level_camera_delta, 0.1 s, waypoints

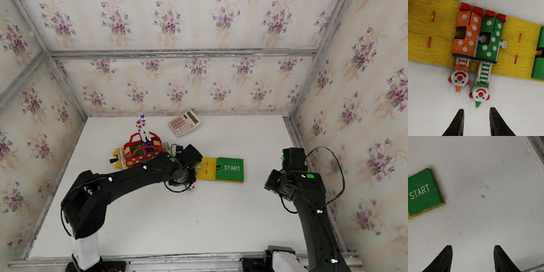R 268 716 368, 5 91 42, 88 16 -45, 50. L -70 792 442, 10 92 38, 99 -14 7, 30. Camera 878, 1 76 65, 100 -1 0

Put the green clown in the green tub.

R500500500501500501501 L508511516510511511499
